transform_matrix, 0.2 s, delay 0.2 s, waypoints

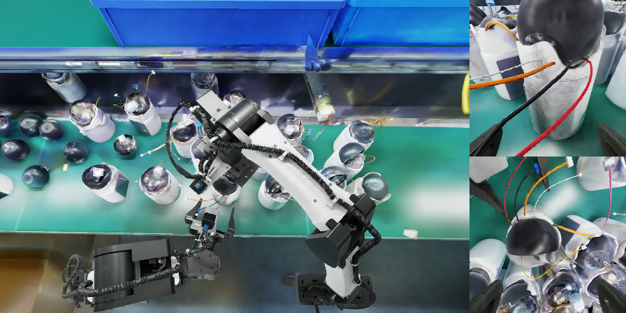R 290 -5 193, 6 16 -99, 63 76 16, 94. L 213 23 46, 96 -25 -15, -26 -96 -4, 94. Camera 43 -33 825, 39 1 -92, 1 -100 0
right matrix: -0.776 0.628 0.059 0.290 0.629 0.761 0.159 -0.005 0.055 0.161 -0.985 0.193; gripper: 0.094
left matrix: 0.137 -0.261 0.956 0.213 -0.079 -0.965 -0.252 0.023 0.987 -0.041 -0.153 0.046; gripper: 0.094

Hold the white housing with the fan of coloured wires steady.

right matrix: -0.786 0.618 0.026 0.282 0.616 0.778 0.124 -0.009 0.057 0.114 -0.992 0.188
left matrix: 0.125 -0.273 0.954 0.218 -0.052 -0.962 -0.268 0.015 0.991 -0.016 -0.134 0.051
